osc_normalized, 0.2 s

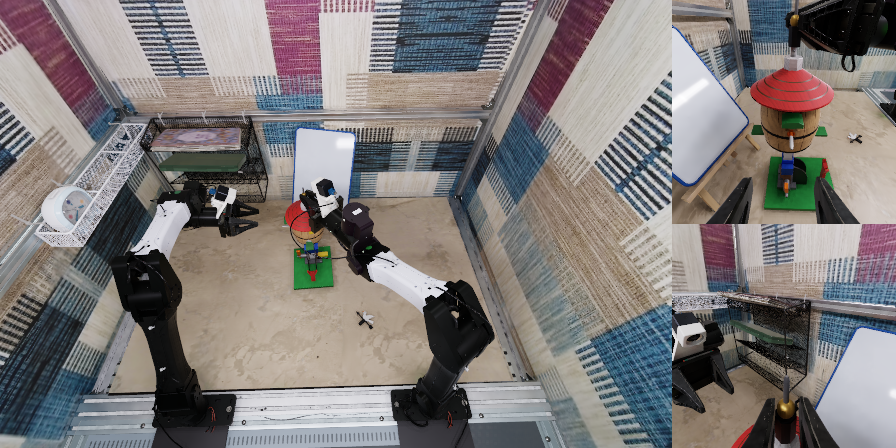R 438 8 339, 73 68 9, 68 -73 3, 14. L 446 167 249, 8 -99 -15, -100 -8 -1, 45. Camera -107 -65 902, 62 -1 -78, -2 -100 -1

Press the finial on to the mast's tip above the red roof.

[0.001, -0.001, -0.027, 0.000, 0.000, 0.000, 1.00, 0.000, 0.000, 0.000, 0.000, 0.000, 0.000, 0.01]
